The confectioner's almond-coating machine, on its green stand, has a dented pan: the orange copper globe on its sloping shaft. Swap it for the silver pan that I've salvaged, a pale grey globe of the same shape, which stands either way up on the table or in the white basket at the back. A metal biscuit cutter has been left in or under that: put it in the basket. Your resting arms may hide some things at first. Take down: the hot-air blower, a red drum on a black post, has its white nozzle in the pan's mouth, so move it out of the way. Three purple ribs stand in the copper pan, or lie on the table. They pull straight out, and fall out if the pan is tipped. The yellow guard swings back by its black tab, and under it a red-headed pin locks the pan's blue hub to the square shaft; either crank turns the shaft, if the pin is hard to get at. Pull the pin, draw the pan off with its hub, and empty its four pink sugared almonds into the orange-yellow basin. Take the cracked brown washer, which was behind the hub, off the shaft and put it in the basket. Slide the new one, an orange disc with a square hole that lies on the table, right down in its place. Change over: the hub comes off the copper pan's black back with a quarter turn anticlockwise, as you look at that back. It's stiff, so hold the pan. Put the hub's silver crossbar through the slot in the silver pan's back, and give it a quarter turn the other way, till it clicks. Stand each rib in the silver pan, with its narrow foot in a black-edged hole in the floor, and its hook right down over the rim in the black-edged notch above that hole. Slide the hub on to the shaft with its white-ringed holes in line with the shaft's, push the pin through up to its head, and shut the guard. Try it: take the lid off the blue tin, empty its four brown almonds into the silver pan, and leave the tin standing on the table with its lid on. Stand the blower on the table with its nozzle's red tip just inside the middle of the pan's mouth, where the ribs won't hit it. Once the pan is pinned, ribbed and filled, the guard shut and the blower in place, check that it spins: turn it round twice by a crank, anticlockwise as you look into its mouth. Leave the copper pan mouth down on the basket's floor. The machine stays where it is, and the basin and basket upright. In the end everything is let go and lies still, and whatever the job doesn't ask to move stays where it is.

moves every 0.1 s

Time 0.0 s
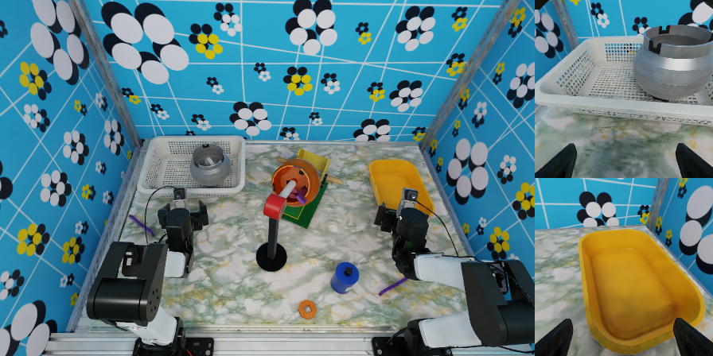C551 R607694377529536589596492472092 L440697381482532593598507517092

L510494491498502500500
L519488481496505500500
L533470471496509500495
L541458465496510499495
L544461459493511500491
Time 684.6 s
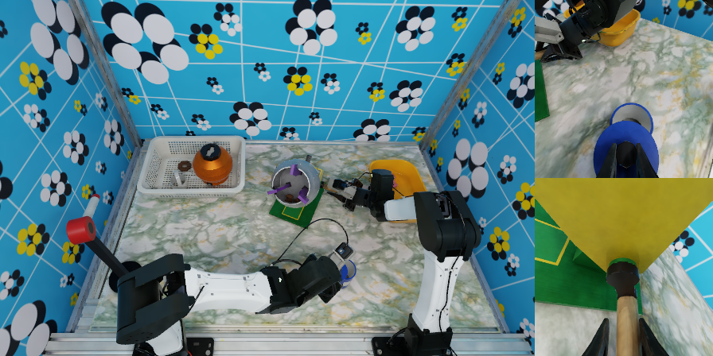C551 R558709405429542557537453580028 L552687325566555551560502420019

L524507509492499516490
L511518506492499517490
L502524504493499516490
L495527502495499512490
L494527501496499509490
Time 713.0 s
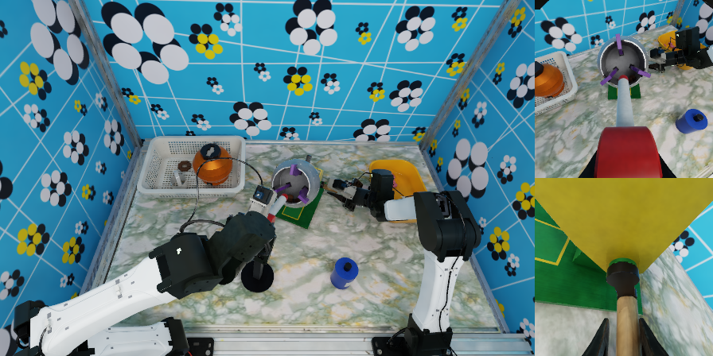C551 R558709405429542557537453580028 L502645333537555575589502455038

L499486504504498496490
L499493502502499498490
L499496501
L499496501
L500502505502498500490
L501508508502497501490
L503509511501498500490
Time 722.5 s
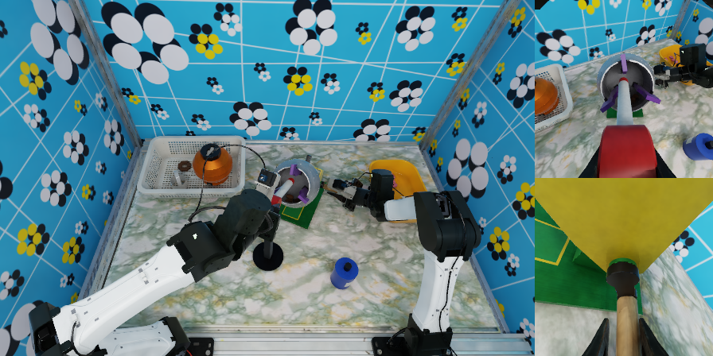C551 R558709405429542557537453580028 L506647348541549577589499454038

L500517499497502504490
L499518500497501504490
L499518500497500504490
L499517500497500504490
L499517500496500504537
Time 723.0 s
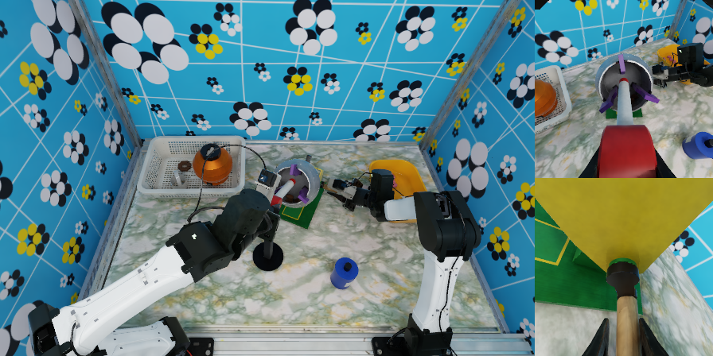C551 R558709405429542557537453580028 L506647348542548577588500452038

L498517500496500504537
L498517500496500504532
L500516499496500504500
L501516498497500504500
L500516498497500504500
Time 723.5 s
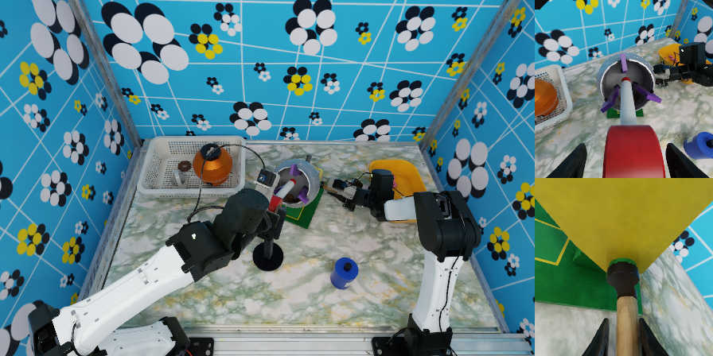C551 R558709405429542557537453580028 L505648348541549577588500453074

L500515498497500504500
L501506500498501502500
L503497501500501500500
L503498501
L503498501
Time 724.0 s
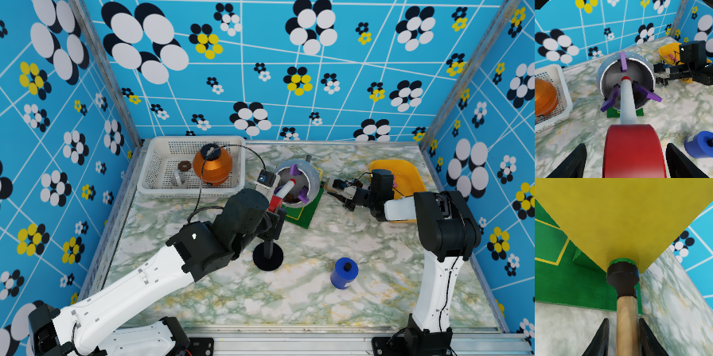C551 R558709405429542557537453580028 L505648348541549577588500452074

L503499501
L503499501
L503499501
L503499501
L503499501
L502500500
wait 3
R501496504503500499500 L500511498498500503500
R502491507505500499500 L499520496496499505500
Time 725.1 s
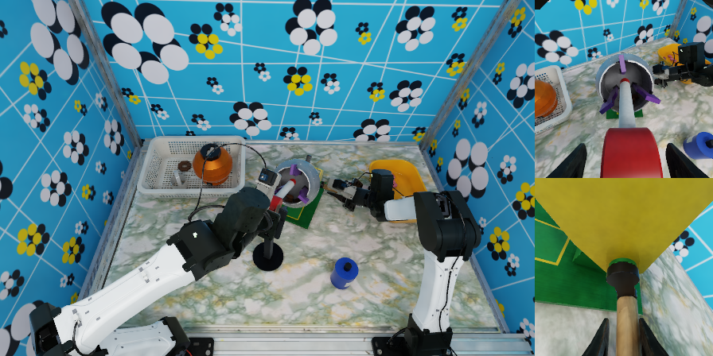C551 R558709405429542557537453580028 L506648348542549577588500452074

R502494505503500499500 L494508489497499504500
R501497502502500500500 L489494483498498503500
R500498502 L488488482
R500498502501500500481 L483478479
R500498502501500500481 L480478479500497500500
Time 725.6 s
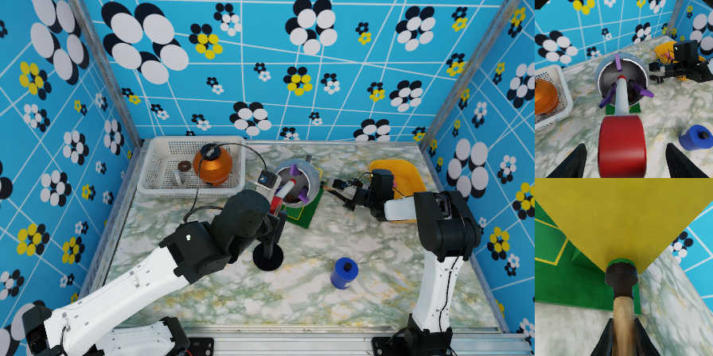C551 R558709405429541558537452580019 L505643343542550576587501451074

R501498501501500500490 L481485480499497501500
R501499501500500500491 L484488485499497503500
R501498501500500500491 L487491491498497504500
L490492494498497504500
L492495496498497504500
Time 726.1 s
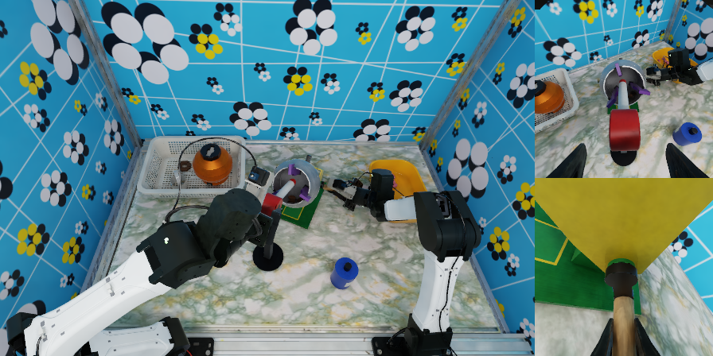C551 R558709405429541558537452580019 L502634339543549576587500451074

L494500496498497504500
L494503496498497504500
L494504497498497503500
L494504499498498503500
L495505499499498503500
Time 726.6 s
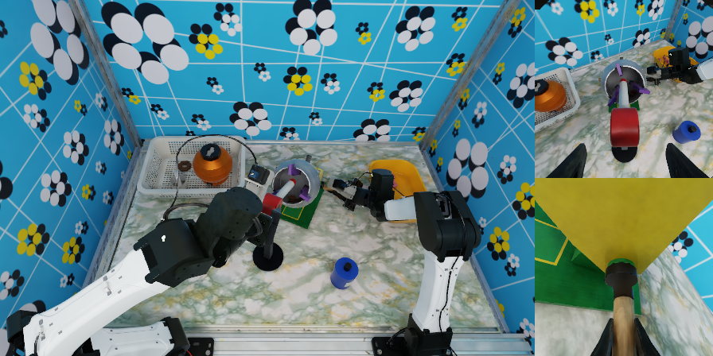C551 R558709405429541557537452580019 L501633338542550576588501452074

L496506499499498502500
L497503499
L496500500500499500500
L496497501501499499500
L496497500
L497498500
L497498500
L497498500
L498498499
L498498499
L498498499
L498498499
L498498499
L498498499
L498498499
L498498499
L498499499
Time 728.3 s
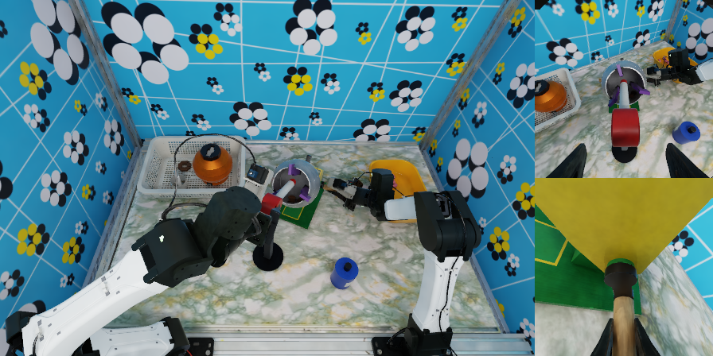C551 R558709405429542557537453580019 L501632338542549576588500452074

hold
hold
hold
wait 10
R496501494499499501490
R492502488497499503490
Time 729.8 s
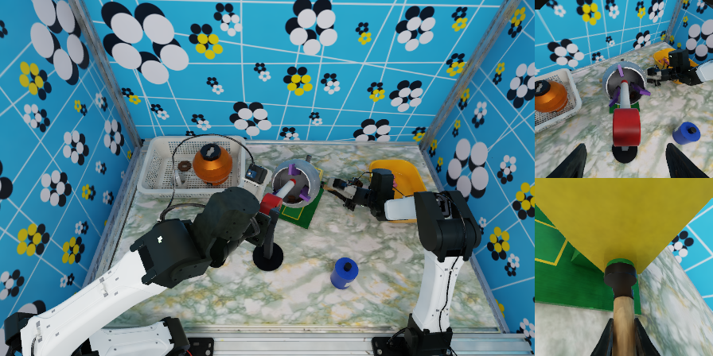C551 R558709406429542557537453580019 L500632338542549577588500452074

R489502478495499504490
R485502469492500504490
R483495464489500505490
R481488463488498506490
R482473471489496508490
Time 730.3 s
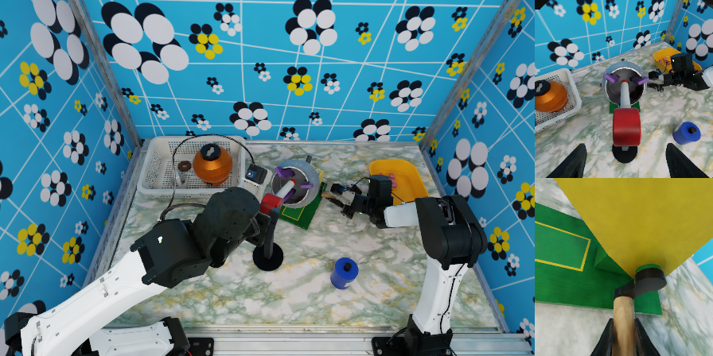C551 R555709397430546555540462583019 L500632338542549577588500452074

R485460482492495508490
R493456495493497508490
R500457506493499507490
R504467515492500507490
R505477520490499508490
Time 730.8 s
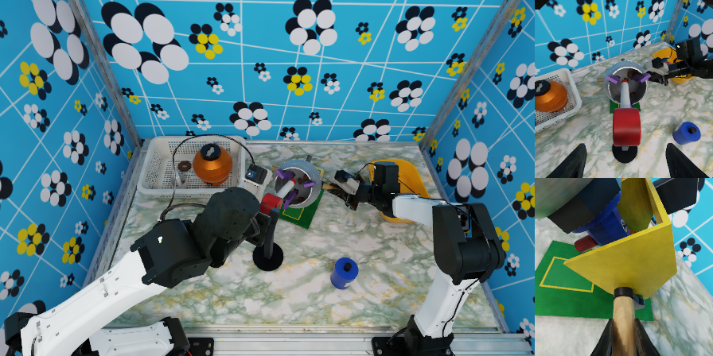C551 R554695396427546550539469587019 L500632338542549577588500452074

R506488522488499508490
R505496523487497509490
R504505522491497508490
R505510523495497506490
R505517522499498504490
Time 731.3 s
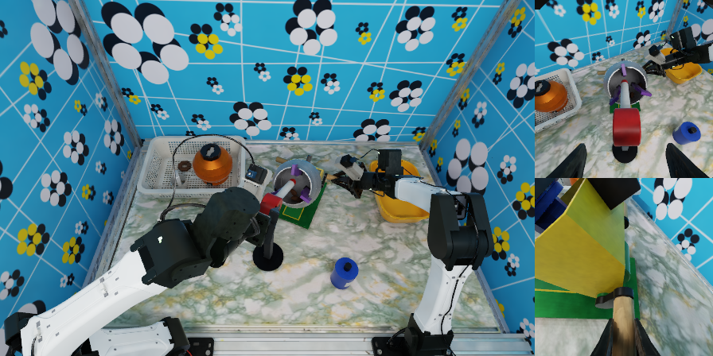C551 R559694406424548544541482590019 L500632338542549577588500452074

R503524521501499504490
R499533510501499503490
R495542500499500503490
R490540490498500504490
R489539482497500504490
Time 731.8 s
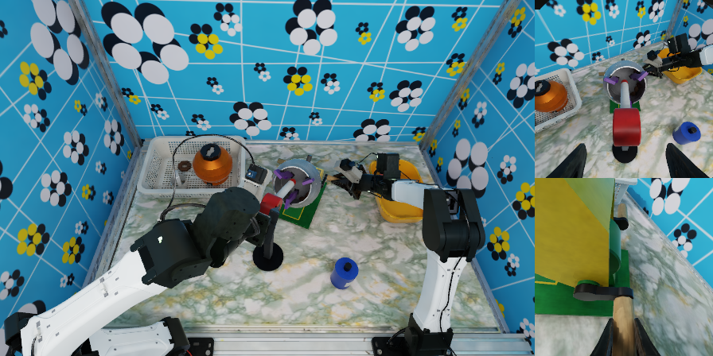C551 R560701409425546548541474588019 L500632338542549577588500452074

R485536472494500505490
R480533463490499505490
R476522456488498506490
R474508454488497506490
R475490458490496506490
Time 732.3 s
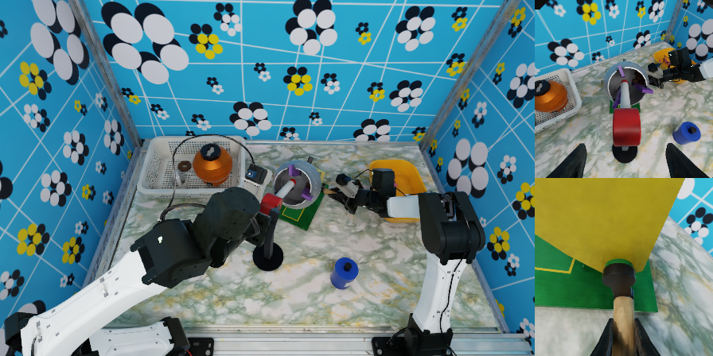C551 R558710400427549549544479587019 L500632338542549577588500452074

R477476464493495505490
R484460481498495505490
R491450495503496505490
R499454509504498505490
R502460518503498505490
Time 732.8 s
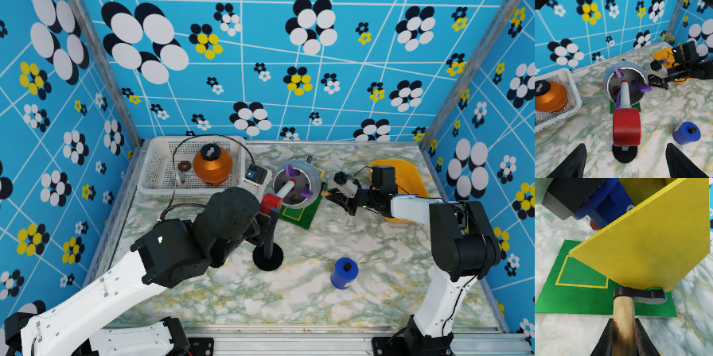C551 R553699393425550543541484590019 L500632338542549577588500452074

R506469527503498504490
R509476532504499504490
R510491534503499504490
R508502530500498505490
R506511527500498505490
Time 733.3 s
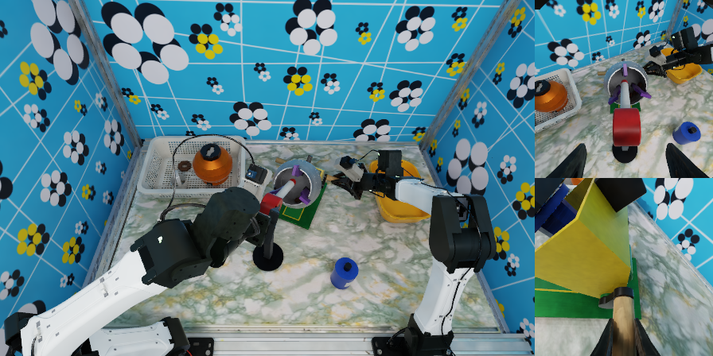C551 R558694404425549545541481589019 L500632338542549577588500452074

R504517525501498505490
R501527515501498505490
R498536507500498505490
R493538498499499504490
R488540489498499505490
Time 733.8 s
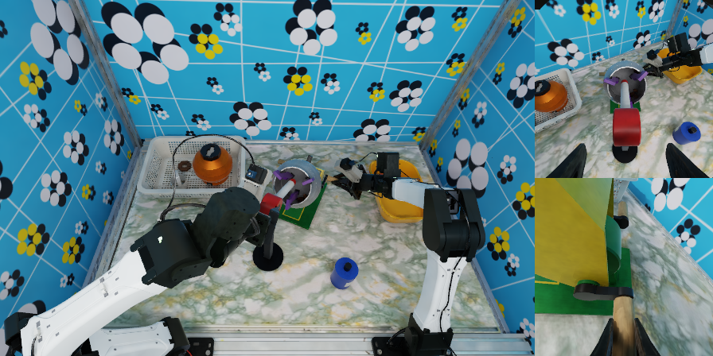C551 R560702409425548546541478589019 L500632338542549577588500452074

R485534480498499505490
R484531474495499505490
R483526473492499506490
R482518472490498507490
R481511473491498507490
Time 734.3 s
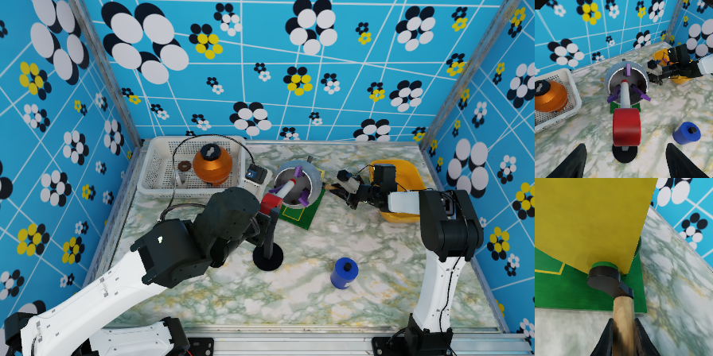C551 R559709405427547549542475587019 L500632338542549577588500452074

R482505474492497506490
R483501476493497505490
R485498480495497505490
R486495482496498504490
R486492483497498504490
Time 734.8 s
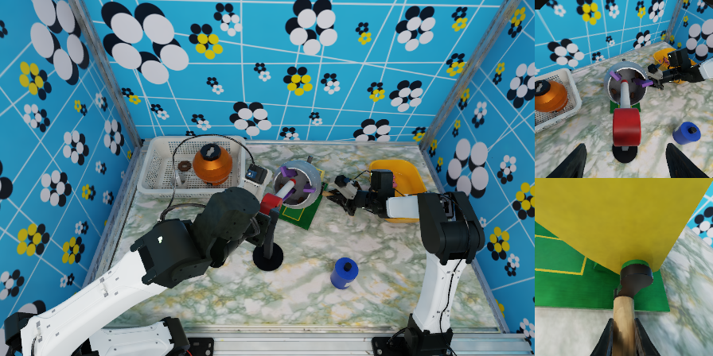C551 R557710400426548547543480588019 L500632338542549577588500452074

R488492487498498504490
R490493491499498503490
R491494494500498503490
R492494494500498503490
R493494495499498503490
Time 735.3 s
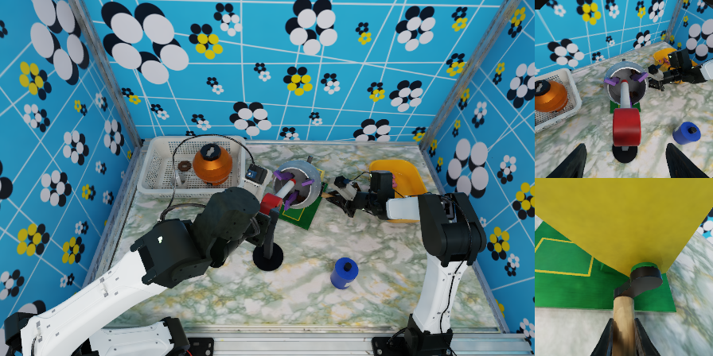C551 R556710398425548546543482589019 L500632338542549577588500452074

R494495495498498503490
R494495495498498503490
R493495495498498503490
R493495495498498503490
R493495495498498503490
R493495495498498503490
R494495495498498503490
R494495495499498503490
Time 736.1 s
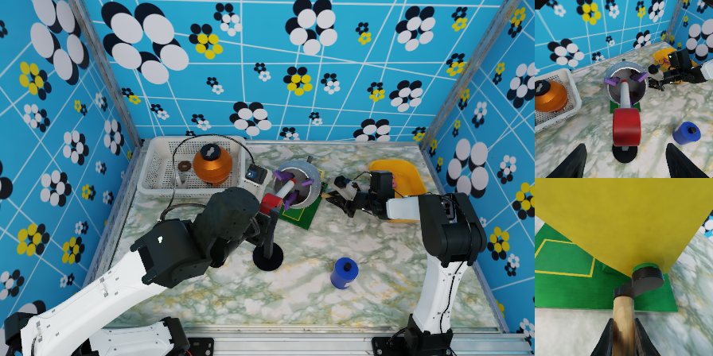C551 R556710397425548545543484589019 L500632338542549577588500452074

R495496496500498503490
R495496497500498502490
R495496497500498502490
R495496497500498502490
R495496497501498502490
R495496498501498502490
R495496498501498502490
R495496498501498502490
R495497498501498502490
R496496498501498502490
R495496498501498502490
R495496498501498502490
R495496498501498502490
R495496498501498502490
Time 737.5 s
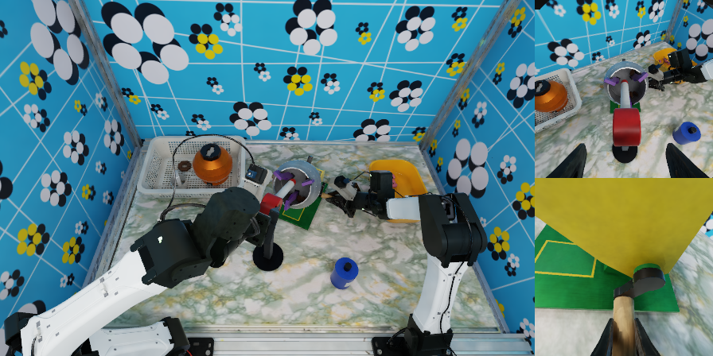C551 R556710397425548545543485589019 L500632338542549577588500452074

R495496498501498502490
R496496498501498502490
R496497498
R496497498
R496497498
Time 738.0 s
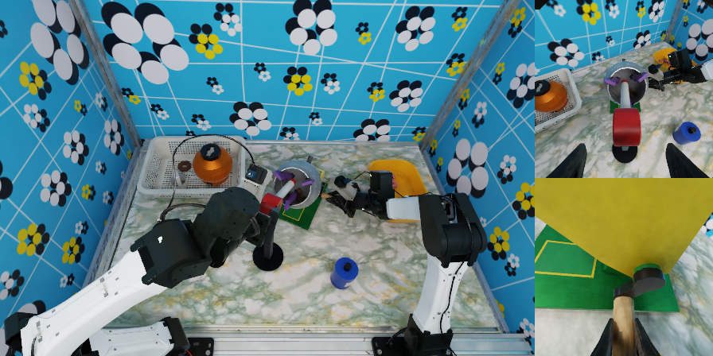C551 R556710397425548545543485589019 L500632338542549577588500452074

R496497498
R496497498
R496497498
R495495499502498502522
R494494500503497503522
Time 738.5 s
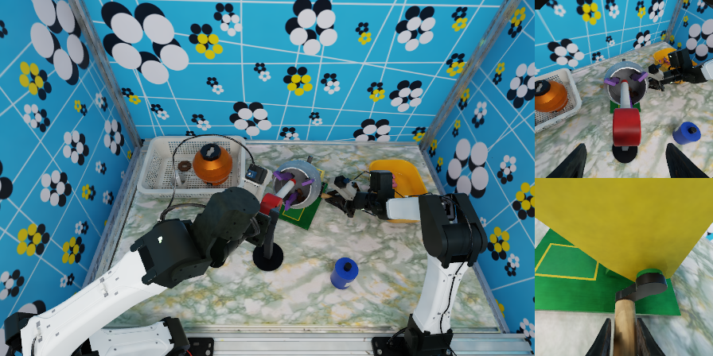C551 R553707396422545543540484590032 L500632338542549577588500452074

R504492494502498502515
R522499489
R533501487495505497500
R538501487494506496500
R532495494493507495500
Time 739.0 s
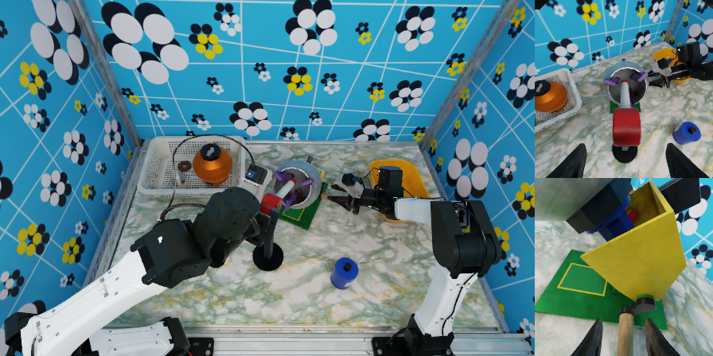C551 R555697393417537542535477591039 L500632338542549577588500452074

R523490498492506495500
R517500501491506495500
R516510504490507495500
R516521503489507495500
R516526502489508495500
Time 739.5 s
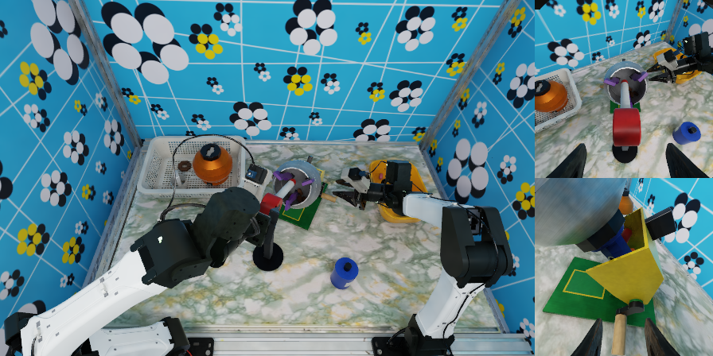C551 R557688391417537541535476591039 L500632338542549577588500452074

R517527503489509495500
R518529503488509494500
R519531503487510494500
R519531503488510494500
R518530504489509494500
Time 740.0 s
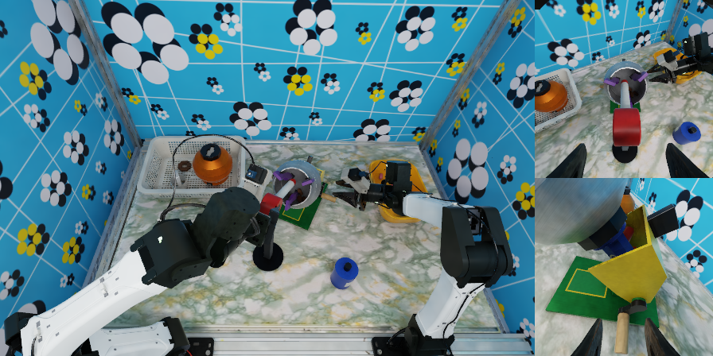C551 R557689391417538541534478591039 L500632338542549577588500452074

R518530504489509494500
R518529504489509494500
R518529504489509494500
R517529504489509494500
R518529504489509494500
R518529504489509494500
R518529504490509494500
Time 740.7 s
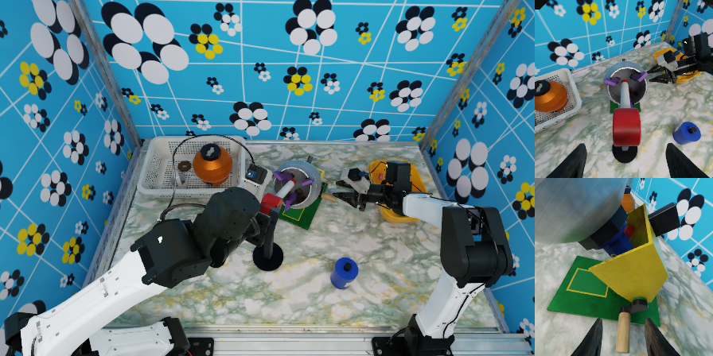C551 R557689391417538540534478591039 L500632338542549577588500452074

R518528505490509494500
R517528505490509494500
R517528505490509494500
R518528505490509494500
R518528505490509494500
R518528505490509494500
R518528505490509494500
R517528505490509494500
R516527505491509494500
R512524504492507495500
R510522503493506496500
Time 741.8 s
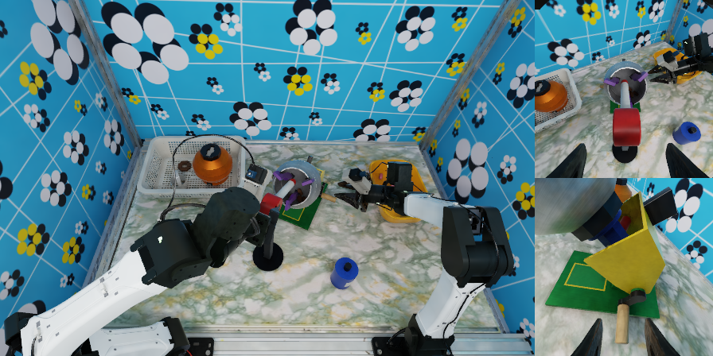C551 R559691391419541542537480591039 L500632338542549577588500452074

R509521503493506496500
R509520503494505496500
R509520503494505496500
R509520503494505496500
R509520503494505496500
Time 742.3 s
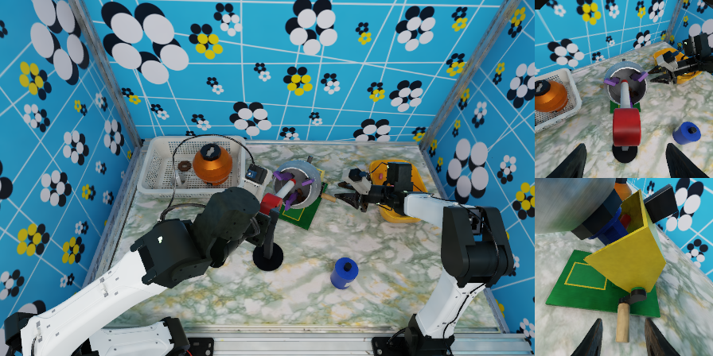C551 R559691391419541542537481591039 L500632338542549577588500452074

R509519503494505496500
R509519503494505496500
R508519504494505496500
R508518504495505497500
R508518504495505497500
R508518504495505497500
R508518504495505497500
R508518504495505497500
R508518504495505497500
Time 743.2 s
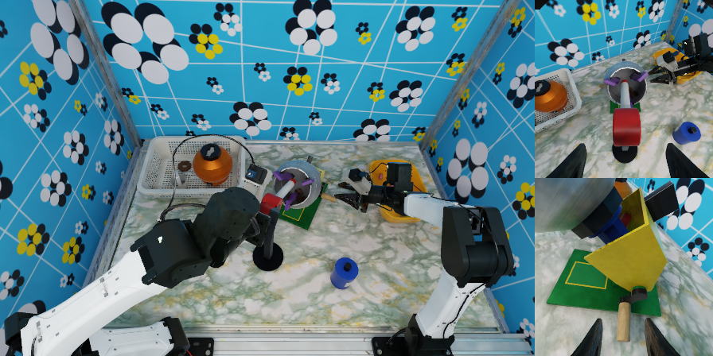C551 R559692391419542542538482591039 L500632338542549577588500452074

R508518504495505497500
R508516504496504497500
R506510502497503498500
R503505501
R501502500
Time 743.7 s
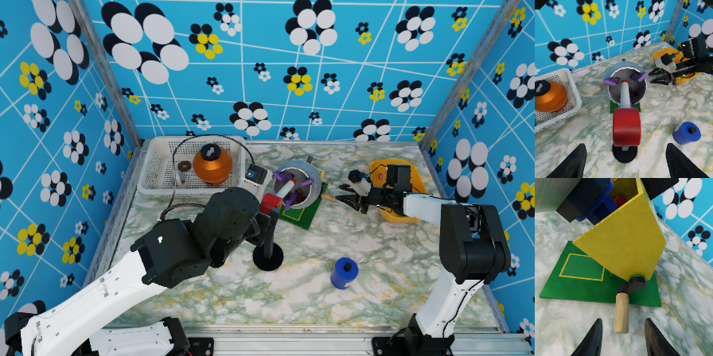C551 R561696392422545543540484590039 L500632338542549577588500452074

hold
hold
hold
hold
hold
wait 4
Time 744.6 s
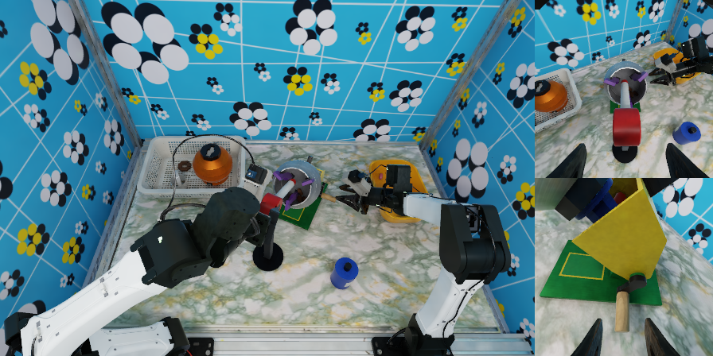C551 R561696392422546543541484590039 L500632338542549577588500452074

hold
hold
hold
hold
hold
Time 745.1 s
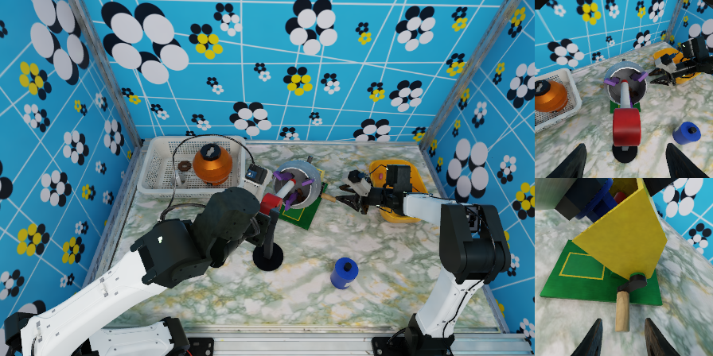C551 R561696392422546543541484590039 L500632338542549577588500452074

done
